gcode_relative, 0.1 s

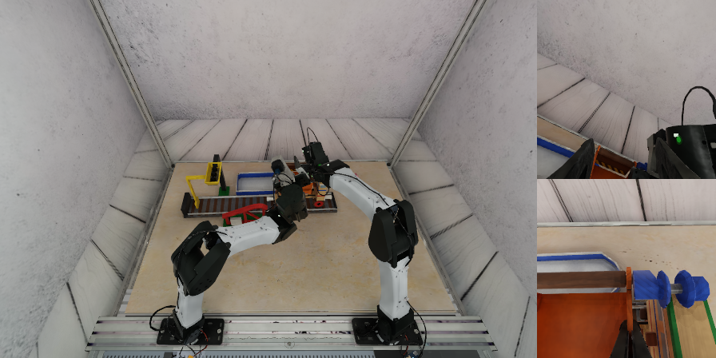R 521 -106 178, 69 2 -73, 2 -100 0, 4. L 423 -3 335, 98 11 15, 3 -87 49, 55. Camera -125 54 880, 66 1 -75, 0 -100 -1

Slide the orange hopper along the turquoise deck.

T1 G91 G1 X0.0 Y0.0 Z0.0 A0.0 B0.0 C0.0 S0.0
T2 G91 G1 X0.1 Y0.4 Z0.7 A0.0 B0.0 C0.0 S56.4
